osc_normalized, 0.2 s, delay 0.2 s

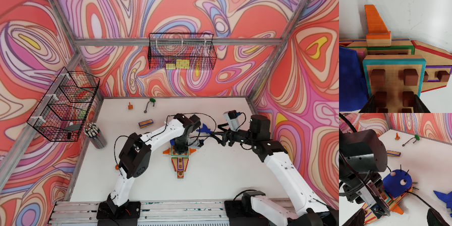R 287 -161 255, 52 76 -39, 72 -63 -27, 76. L 268 6 99, -1 2 -100, -100 1 1, 45. Camera -116 69 891, 63 -1 -78, -1 -100 0

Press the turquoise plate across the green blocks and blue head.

[0.000, 0.000, 0.000, 0.000, 0.000, 0.000, -0.65, 0.000, 0.000, 0.000, 0.000, 0.000, 0.000, 1.00]
